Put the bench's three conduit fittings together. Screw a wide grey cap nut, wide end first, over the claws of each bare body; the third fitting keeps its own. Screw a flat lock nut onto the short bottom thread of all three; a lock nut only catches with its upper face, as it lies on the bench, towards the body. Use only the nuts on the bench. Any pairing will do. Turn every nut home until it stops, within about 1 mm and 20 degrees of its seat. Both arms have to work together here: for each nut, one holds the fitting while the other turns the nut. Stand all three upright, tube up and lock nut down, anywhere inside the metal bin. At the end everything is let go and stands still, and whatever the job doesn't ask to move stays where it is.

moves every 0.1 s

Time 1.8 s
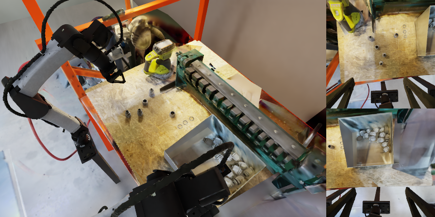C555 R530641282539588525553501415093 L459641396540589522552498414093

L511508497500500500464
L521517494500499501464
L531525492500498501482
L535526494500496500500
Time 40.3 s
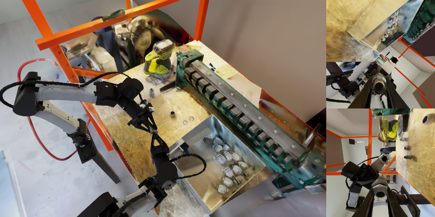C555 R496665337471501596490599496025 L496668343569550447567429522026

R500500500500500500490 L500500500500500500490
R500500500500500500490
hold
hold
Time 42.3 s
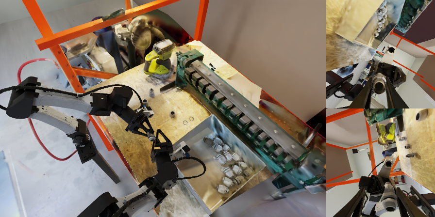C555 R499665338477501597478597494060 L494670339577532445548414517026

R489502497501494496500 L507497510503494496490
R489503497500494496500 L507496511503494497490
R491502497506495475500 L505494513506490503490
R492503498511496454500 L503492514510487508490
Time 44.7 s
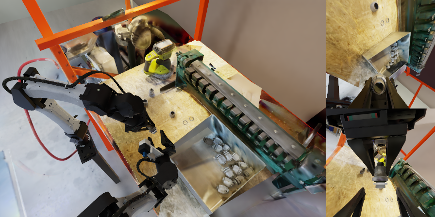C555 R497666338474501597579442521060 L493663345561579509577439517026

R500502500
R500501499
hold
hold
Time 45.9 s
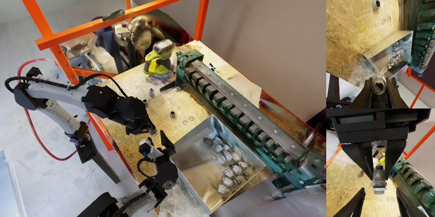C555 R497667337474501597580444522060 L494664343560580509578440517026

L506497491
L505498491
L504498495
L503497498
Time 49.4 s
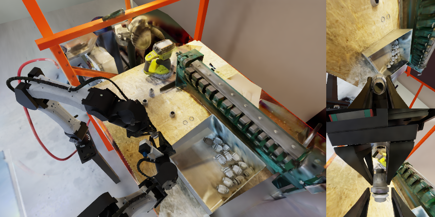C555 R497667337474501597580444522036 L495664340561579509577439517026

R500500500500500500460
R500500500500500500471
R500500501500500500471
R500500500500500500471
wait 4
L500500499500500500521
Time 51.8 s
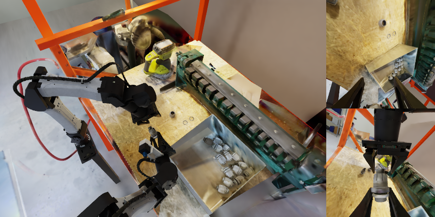C555 R497667337474501597580444522030 L496669358548587513583450524057

L519523527498497513500
L513516517498498509500
L511517518497498510500
L512518520497497511500
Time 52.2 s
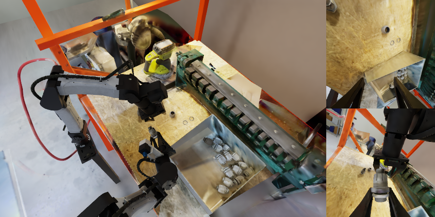C555 R497667337474501597580444522030 L502676366538592512587460529057

L518523527496495513500
L510521520497496511500
L508522518496497512500
L508521520495496512500
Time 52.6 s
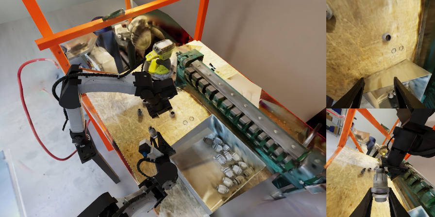C555 R497667337474501597580444522030 L507683373528595511589470535057

L515524527495495513500
L507523520496496512500
L504525518495496513500
L506524518494496513500
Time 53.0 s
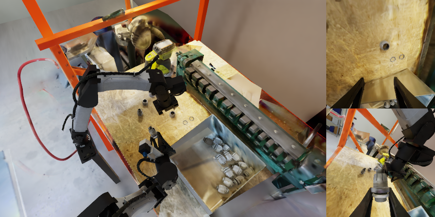C555 R497667337474501597580444522030 L512689380520598509589478540057

L511524522493495513500
L504524519494495513500
L497524513494496513500
L494520508494497512500
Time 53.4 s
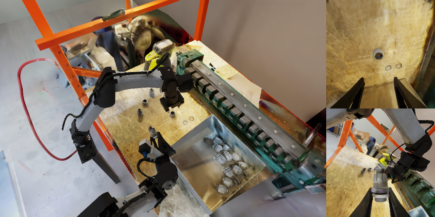C555 R497667337474501597580444522030 L518695388512599506588487545057

L497518507495497510500
L495518507495497510500
L493518506495497510500
L493516504495498509500
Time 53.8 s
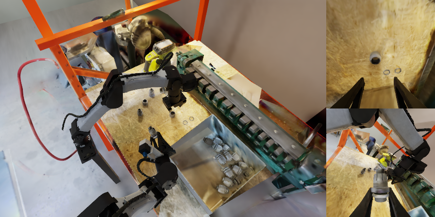C555 R497667337474501597580444522030 L520699391508600503588491547057

L492514504496498508500
L492514503496498508500
L493514503496498508500
L494514503496498508500
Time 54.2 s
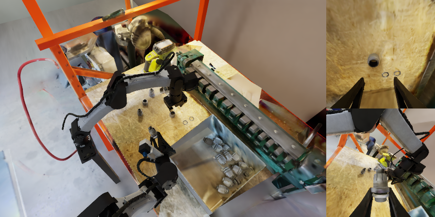C555 R497667337474501597580444522030 L521700393506600502587493548057

L491513502497498508500
L489511500497498507500
L488509499497499507500
L489508499497499506500
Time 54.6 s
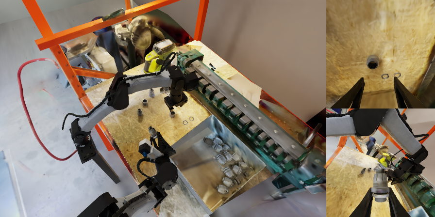C555 R497667337474501597580444522030 L522701393505600501587495549057

L490508499497499506500
L490508499498499506500
L492507500498499505500
L494506499499499503500
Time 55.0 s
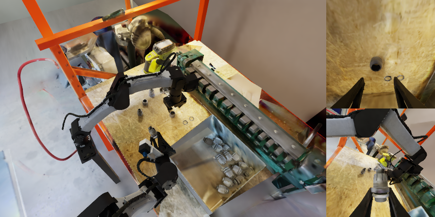C555 R497667337474501597580444522030 L520703393501600500587499549057

L497502500
hold
hold
L498508498
L497515497500499501500
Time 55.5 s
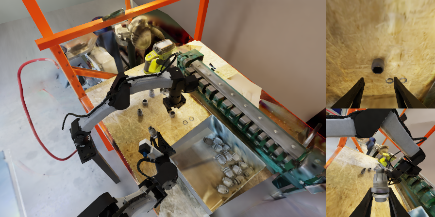C555 R497667337474501597580444522030 L518706392498600498587503549057

L498518498
L505510500501499496500
L508507501502499494500
L510501502502499493500
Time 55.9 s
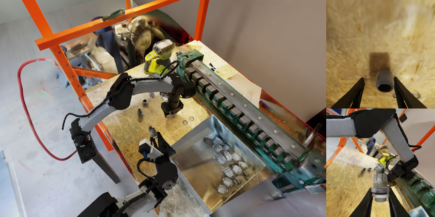C555 R497667337474501597580444522030 L515715391494600497587507549057

L510497502502499493500
L511494502503499493500
L510494502503499494500
L509497502502499495500
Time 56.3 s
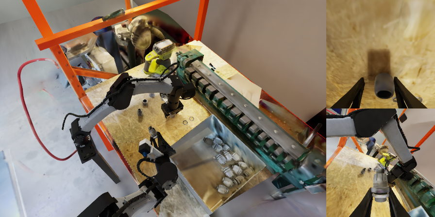C555 R497667337474501597580444522030 L516716391495600497587506549057

L508500502502499495500
L507499501502499496500
L506499501502499496500
L506499501502499496500
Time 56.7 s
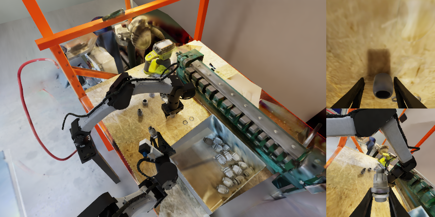C555 R497667337474501597580444522030 L516716392496600497587504549057

L506499501502499496500
L506499501502499497500
L506499501501499497500
L506499501501499497500
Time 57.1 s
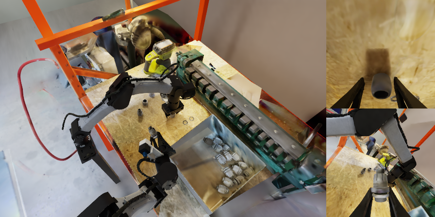C555 R497667337474501597580444522030 L517716392498600498587503550057

L504498500
L502498499
L502498499
L502498499
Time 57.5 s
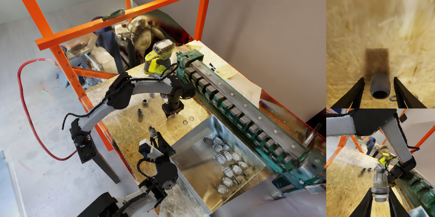C555 R497667337474501597580444522030 L517716392499600498586502551057

L502498499
L501498499
L501498500
L500498500500500500460
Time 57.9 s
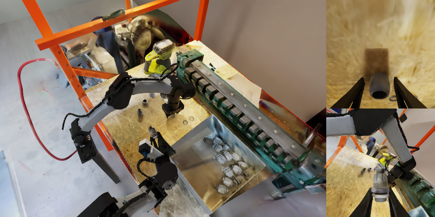C555 R497667337474501597580444522030 L518716392499600498586501551057

L500498500500500500460
L500498500500501500461
L499498500500500500469
L499498500500500500469
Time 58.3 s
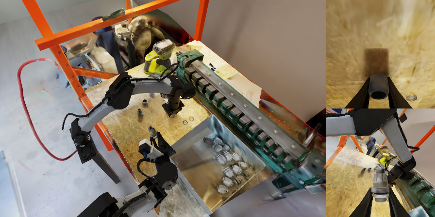C555 R497667337474501597580444522030 L518716392500600499586501551032

L499498500500501500469
L497486496499500499490
L495474493497500497490
L488460484493500492490
L484448475489499487490
L481444468486499483490
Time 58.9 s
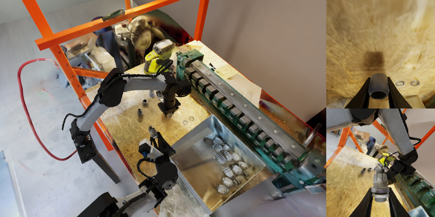C555 R497667337474501597580444522030 L512706386505600491586500551032

L485445467484499479490
L485451467483499478490
L485455466482500478490
L486455465481501477490
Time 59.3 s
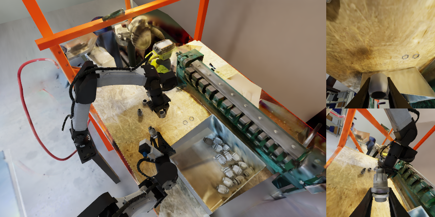C555 R497667337474501597580444522030 L504693377521596479585493552032

L487452464481502476490
L487450464481503476490
L487449463481504476490
L486449463480505477490
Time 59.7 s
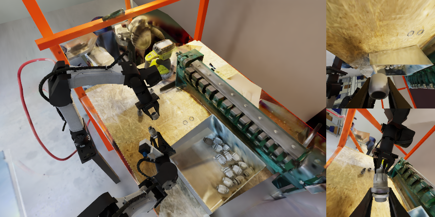C555 R497667337474501597580444522030 L496677364541582461584482552032

L484450462480506478490
L484451462481506478490
L485452462481507479490
L493464471485505484490
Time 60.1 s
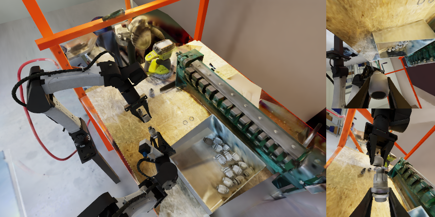C555 R497667337474501597580444522030 L489665354552568448582475551032

L501476479489504488490
L506488485492503492490
L507493487494503494490
L507491487495503493490
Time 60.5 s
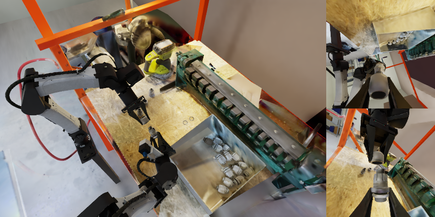C555 R497667337474501597580444522030 L488661349556559442582474551032

L507490489496503493490
L506490492497502494490
L506491495497501495490
L505493496498501495490
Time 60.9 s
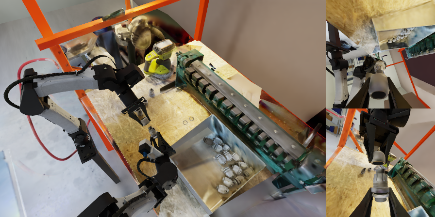C555 R497667337474501597580444522030 L488660347557558441581473551032

L504493497498502495490
L504493497498502496490
L504494497499502496490
L503496498499501497490
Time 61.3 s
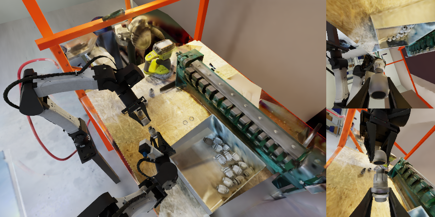C555 R497667337474501597580444522030 L489659346558555440581471551032

L502497499
hold
hold
hold
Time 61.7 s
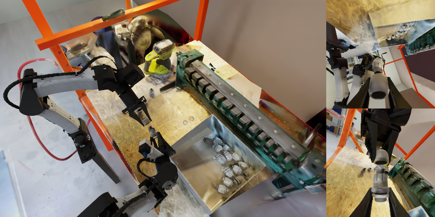C555 R497667337474501597580444522030 L490658346558554439581470551032

hold
L501503499
L503505497
L503505497
L504505497
L505505498
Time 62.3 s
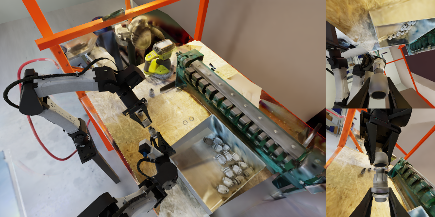C555 R497667337474501597580444522030 L490659345558553438581470550032

L504505499
L503504501
L503504503
L502504503
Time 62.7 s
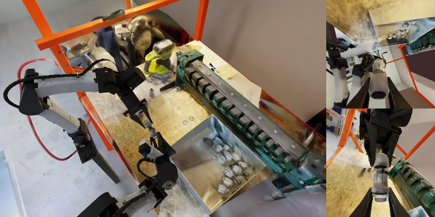C555 R497667337474501597580444522030 L491659344558553438581470550032

L501504502
L501504502
L501503501
L500502501
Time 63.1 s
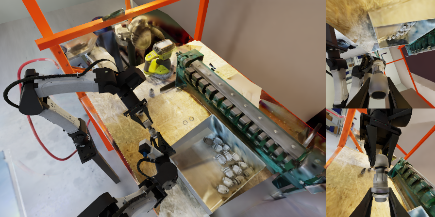C555 R497667337474501597580444522030 L491660344558554439581470551032

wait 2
L500501499
L501502498
L502503497
L502503497
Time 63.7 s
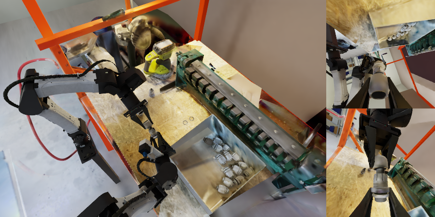C555 R497667337474501597580444522030 L491661344558554439581470550032

L503502497
L504502498
L505503497
L506504497
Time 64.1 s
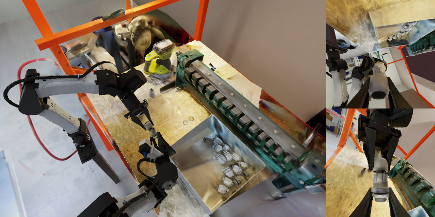C555 R497667337474501597580444522030 L492661343558554439581470550032

L506505497
L506504497
L506506497
L507507496
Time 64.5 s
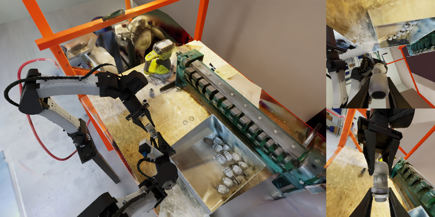C555 R497667337474501597580444522030 L493662341558554439581469550032

L505506498
L505506498
L506507497
L507508495
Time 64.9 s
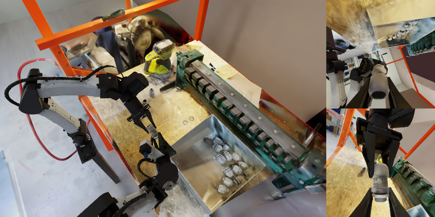C555 R497667337475501597580445521030 L494663340559553439581469551032

L505508496
R498499501 L504507496
R497498501 L502507496
R496498501 L502507496
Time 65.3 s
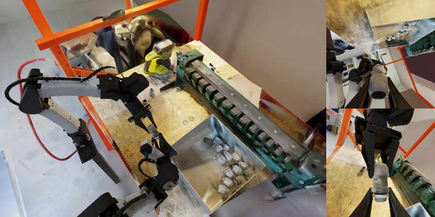C555 R498667337477502597581445520030 L495663340560553440580469552032

R496498501 L502506496
R496498501 L501507496
R496498501 L501507496
R497498501 L501507496
R496498501 L501507496513514488490
R496498501 L501507496526526474490
R496498501 L502507496538536463490
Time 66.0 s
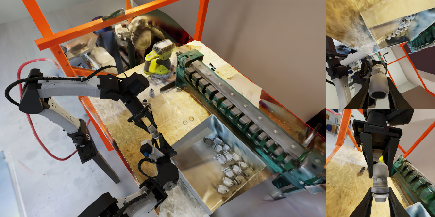C555 R498668337477502597581445520030 L496663340560554440580453537032

R496497501501497499490 L502507495543541456490
R496497501501497499490 L501506496546544453490
R497497501 L501505497547545451490
R498497501 L501504498548546450490
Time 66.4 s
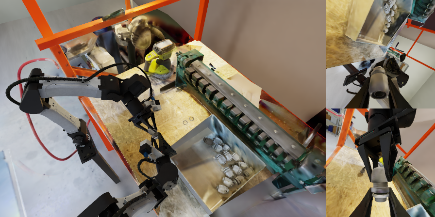C555 R498667337475501597581445521030 L496664340558554439560421488032

R500498501 L502504499549545449490
R500498501 L502504499549546449490
R500498501 L502504499550546448490
R500498501 L502504499550546448490
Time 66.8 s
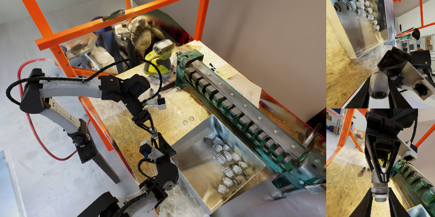C555 R497668337475501597580445522030 L497663339558554439505423436032

R500498501 L502504499550546448490
R500498500 L502504499550546448490
R500497500 L503504498550546448490
R502498500 L503504499550546448490
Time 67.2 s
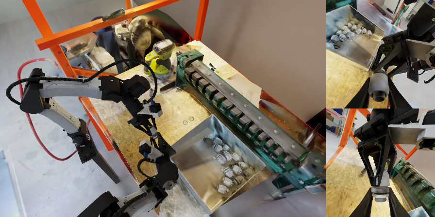C555 R497667337473501596580444523030 L497663338558555439445470422032

R503499500 L503503500549546448490
R503499500 L503503501549546447490
R503499500 L503503501549546447490
R503499500 L503503500549546448490
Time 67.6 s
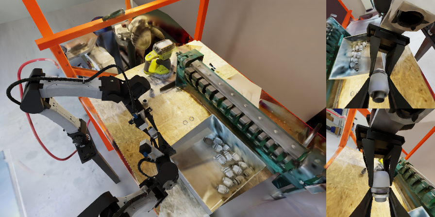C555 R497667337473501596580445523030 L496663338558555440419535454032

R502499500 L503503500549546448490
R502499499 L503503500536533462490
L502503500523521476490
L502503500513512487490
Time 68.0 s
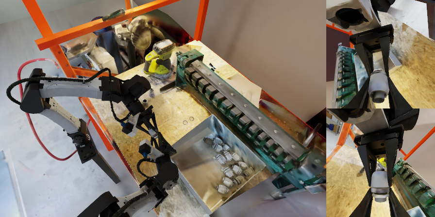C555 R498667338474501597578441521030 L497663337559554440431572498032

R500501499499500503490 L500500500500500500490
R499501499499500504490 L500500500500500500490
R499501499499500504490
hold
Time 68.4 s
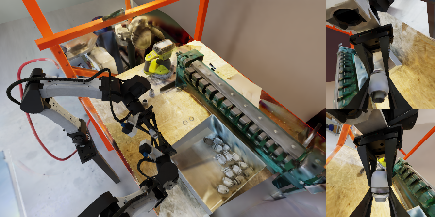C555 R498667337474501597579442521030 L497663337559554440431573498032

hold
L500500500504504495490
L500500500508507492490
L500500500511510488490
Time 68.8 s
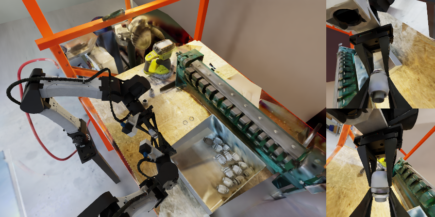C555 R497667337474501597579443521030 L497663337559554440431573498032

L500500500500500500490
L500500500500500500490
hold
hold
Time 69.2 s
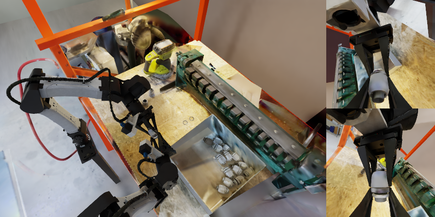C555 R497667337474501597580444522030 L496663337558554439431572498031

hold
L502499501
L502499501
L502499501501501498516
L502499501501501498516
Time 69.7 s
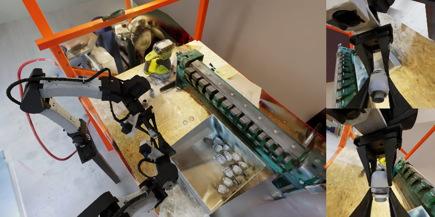C555 R497667337474500596581446522030 L496663337558554439431572498039

L502499501501501498514
R502501501500501496490
R503505501500502496490
R503505501499502496490
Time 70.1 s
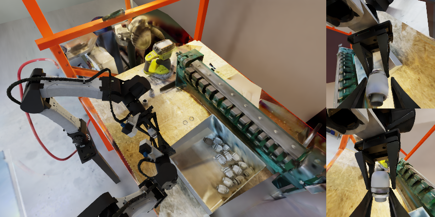C555 R496666337473499596581446522030 L497663337558554439432573499046

R503505501499502497490 L500499500488489513500
R503505501 L500499500476477526500
R503503501 L500499500465468537500
R503502501 L500499500459463543500
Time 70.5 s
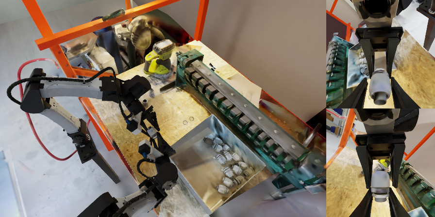C555 R497667337473501596580444522030 L497663337558554440421554472046

R502501501 L500499500457460546500
L500498500455459547500
L500498500455458547500
L500498500454458548500
